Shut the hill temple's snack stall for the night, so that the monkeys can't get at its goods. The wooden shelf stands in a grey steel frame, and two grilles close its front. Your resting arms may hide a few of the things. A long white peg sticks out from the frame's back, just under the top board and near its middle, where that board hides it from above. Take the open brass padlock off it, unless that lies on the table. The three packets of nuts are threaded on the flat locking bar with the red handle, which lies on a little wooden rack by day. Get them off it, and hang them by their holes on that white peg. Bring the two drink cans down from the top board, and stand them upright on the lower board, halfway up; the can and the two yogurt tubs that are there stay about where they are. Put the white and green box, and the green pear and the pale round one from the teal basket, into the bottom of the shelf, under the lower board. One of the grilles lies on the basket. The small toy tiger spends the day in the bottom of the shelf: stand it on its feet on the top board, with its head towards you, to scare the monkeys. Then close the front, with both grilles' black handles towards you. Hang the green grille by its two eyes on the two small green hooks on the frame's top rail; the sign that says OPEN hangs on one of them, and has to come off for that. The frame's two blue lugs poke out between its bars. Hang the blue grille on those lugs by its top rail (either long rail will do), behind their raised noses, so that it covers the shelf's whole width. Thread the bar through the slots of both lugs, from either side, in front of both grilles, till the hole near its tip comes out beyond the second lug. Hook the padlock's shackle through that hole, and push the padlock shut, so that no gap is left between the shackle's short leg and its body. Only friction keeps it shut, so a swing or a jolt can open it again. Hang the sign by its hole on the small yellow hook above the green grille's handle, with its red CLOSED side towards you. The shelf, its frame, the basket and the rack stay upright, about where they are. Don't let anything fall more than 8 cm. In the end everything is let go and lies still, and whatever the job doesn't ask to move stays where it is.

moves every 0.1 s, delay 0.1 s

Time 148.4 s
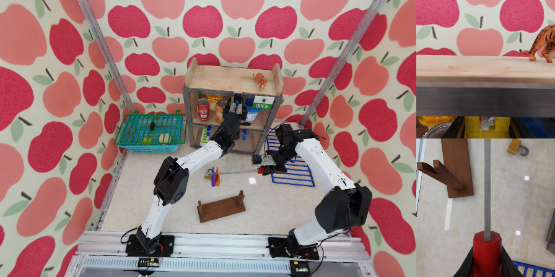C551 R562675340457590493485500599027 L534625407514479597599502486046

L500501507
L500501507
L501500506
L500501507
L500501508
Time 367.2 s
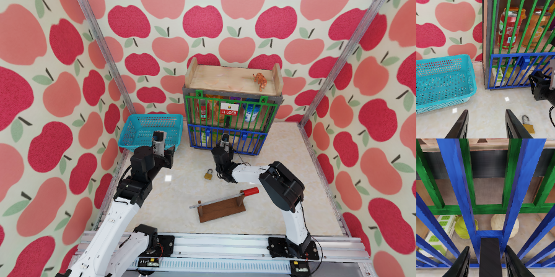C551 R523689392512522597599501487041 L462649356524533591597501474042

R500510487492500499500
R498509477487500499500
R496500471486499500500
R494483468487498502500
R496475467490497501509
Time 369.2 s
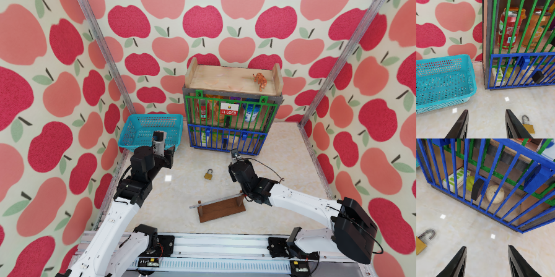C551 R536675353487547588589467530050 L462649356524533591597501474042

R517487460496480476500
R516487461497480476500
R517490460497481476500
R517490460497481476500
R516490460498481476500
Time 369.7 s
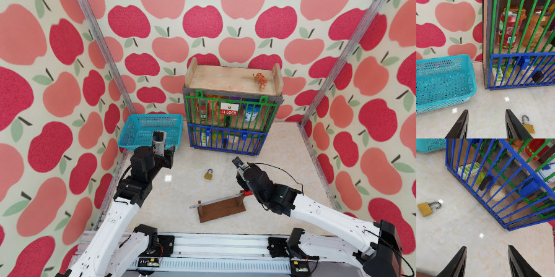C551 R540668341479551584573451548050 L462649356524533591597501474042

R517491461499482476500
R518494462499483476500
R519496464500484476500
R518499467501484476500
R518501469502484476500
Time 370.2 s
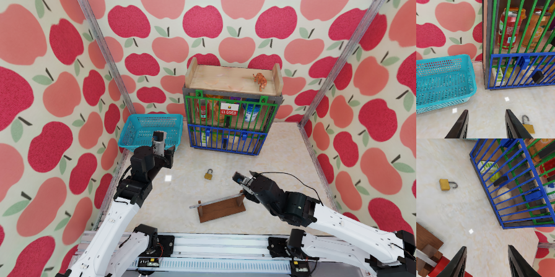C551 R541665327472557577546437563050 L462649356524533591597501474042

R518505471502484475500
R517507473503483475500
R518511477503484476500
R518513481502486477500
R518514486502489480500
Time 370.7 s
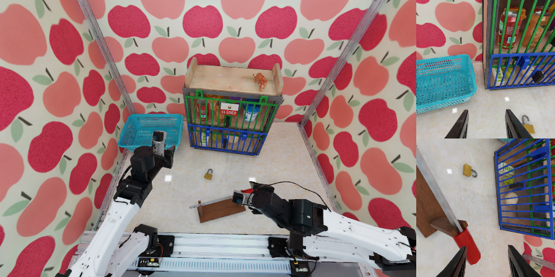C551 R543667316469563571513429569050 L462649356524533591597501474042

R517517490501491482500
R516517492500492484500
R515516493500493486500
R513515492499493488500
R512514492499494489500
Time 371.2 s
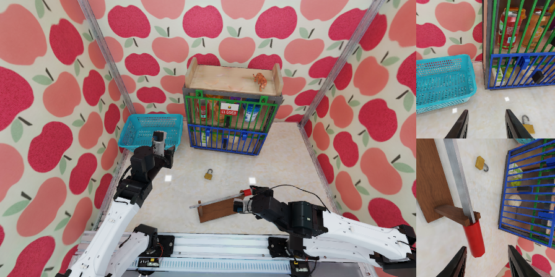C551 R544671314472567568494428569050 L462649356524533591597501474042

R512515492499494489500
R511515492499493490500
R511514493499494491500
R510510494499496493500
R509506495499497494500
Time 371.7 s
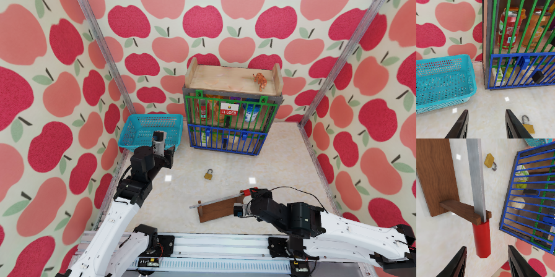C551 R545674313472570566486429569050 L462649356524533591597501474042

R509506496499498495500
R509506496499499495500
R510505496499499496500
R510505496499499496500
R510505496499499496500
R510505496499499496500
R510505496500499496500
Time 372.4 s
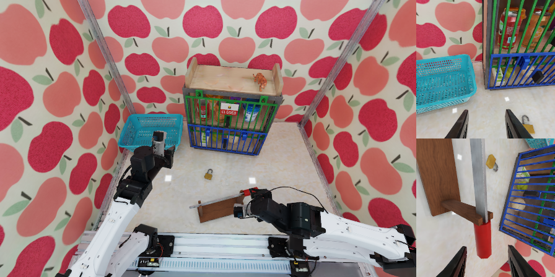C551 R545674312472570566484429569050 L462649356524533591597501474042

R509505497500500496500
R507505498500500496500
R505504499500500497500
R504503499
R504503499
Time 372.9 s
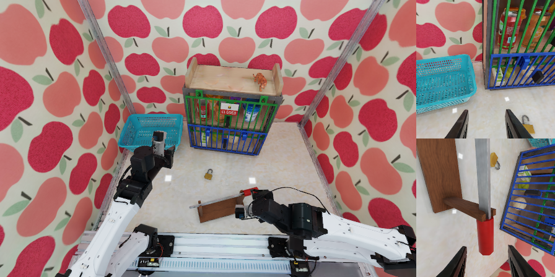C551 R546675312473571565483430569050 L462649356524533591597501474042

R504503499
R504503499
R504503499
R504503499
R503502500
R502501500
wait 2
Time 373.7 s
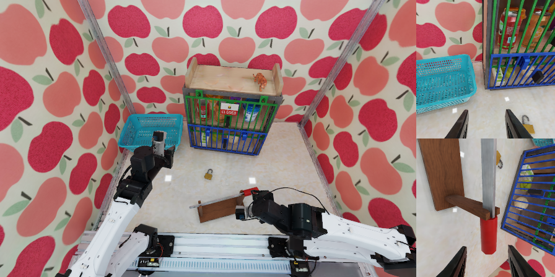C551 R547676311474572565481430569050 L462649356524533591597501474042

R501499501
R501499501
hold
R494501508501500502500
R487503515502499504500
R486503514502498504500
R486504514501498504500
R487505513501498504500
R490507514501499503500
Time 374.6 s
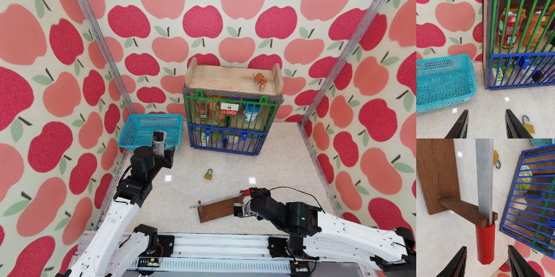C551 R546679316474571566481429568050 L462649356524533591597501474042

R491505511501498503500
R492503508500498503500
R494503506
R496505506499499501500
R497506505
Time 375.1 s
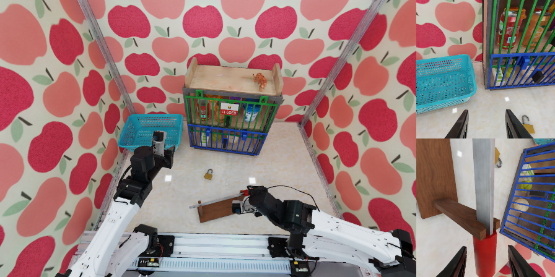C551 R545681318474570566481429568050 L462649356524533591597501474042

R498505505499500501500
R497504504
R496501504
R495500503
R496499502
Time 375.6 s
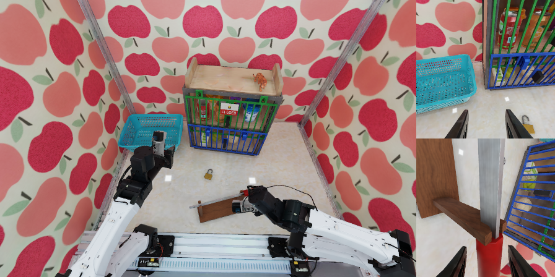C551 R546683319475571565481430569050 L462649356524533591597501474042

R496499502
R496499502
R496499502
R496499502
R496499502
R496499502
R497499502
R498499501
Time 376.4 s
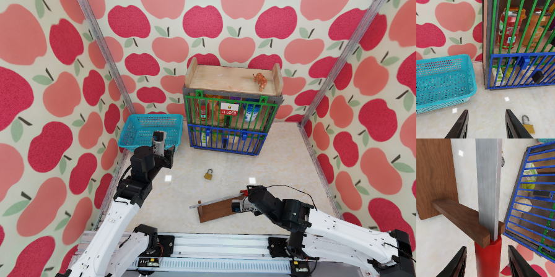C551 R545683320474571565481430569050 L462649356524533591597501474042

hold
hold
hold
R499499500501500500460
R499499501501500500460
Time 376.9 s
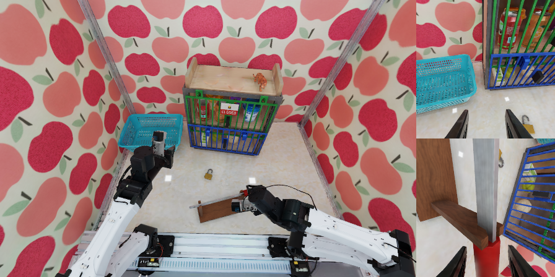C551 R545683320473571565482430569040 L462649356524533591597501474042

R500484500501500500470 L505503505497497500500
R502470500501500499474 L510507510493493500500
R501461501501499500474 L521508515490492500500
R499457503502498503474 L526504517489491501500
R501465506503498504490 L529503517489491501500
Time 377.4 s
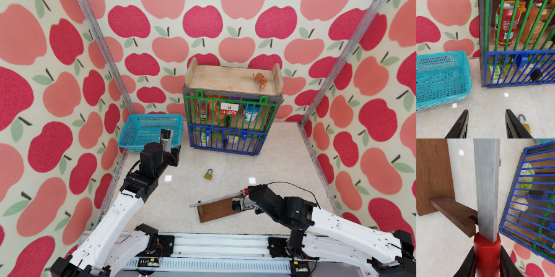C551 R545676320474571565480430569027 L471652359522542588597500475042

R505473507503499504490 L530500516490492501500
R508475508503499504490 L530501515490492502500
R504476506503499505490 L517503510492493502500
R504473511504499506490 L518504509492493502500
R505473515505500506490 L521504510492494502500
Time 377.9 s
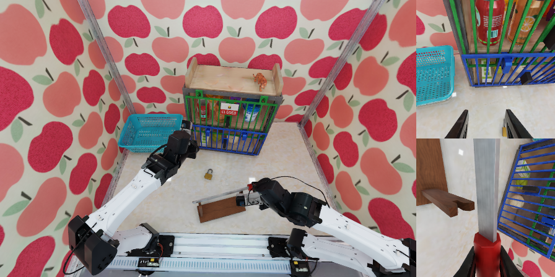C551 R549673322474572564480431569027 L484651364519550584598500478042

R508472519506501507490 L528502513492494502500
R513470523507501507490 L532505512492495503500
R517468528508501507490 L530507511492495503500
R513469525508500506490 L522507509493495503500
R513470526508499505490 L517507507494495503500
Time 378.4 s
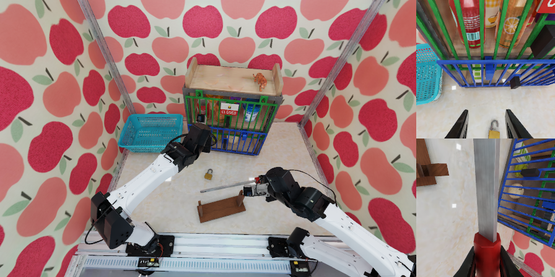C551 R559671330480572566485431571027 L498651370516557580598500480042

R514473528508499504490 L513507506494495503500
R518475532507500504490 L516505507495495503500
R511476526507499503490 L511506505496496503500
R510475525508498503490 L509508503496496503500
R514473527509499503490 L508508503495496503500
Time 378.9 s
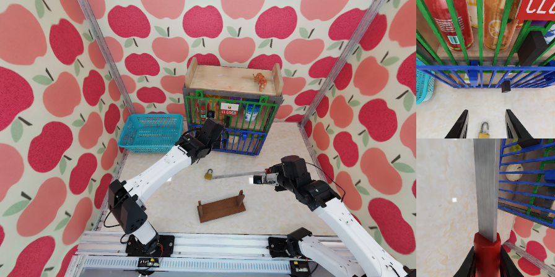C551 R570670339485573567489431572027 L506651372514561578598500482042

R522473531509501503490 L512506505496497503500
R518474528509501503490 L510506504496497503500
R517474527509500503490 L506506503497498503500
R519474528509500502490 L504503504498498502500
R525474532509501502490 L504500505498498502500
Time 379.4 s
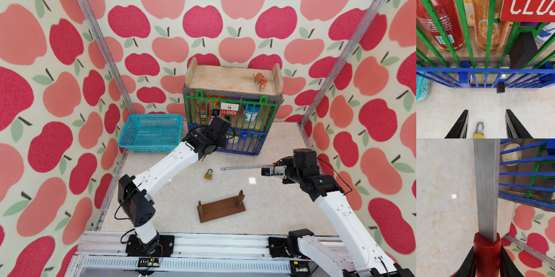C551 R581670347490573568493431572027 L511651374514563577599500483042

R520474528509500502490 L504500505499498502500
R520474528509499501490 L502504503498498502500
R521474528509499501490 L500508500498498503500
R528474531509500501490 L499508500498498503500
R522475527509500501490 L499507500498498503500
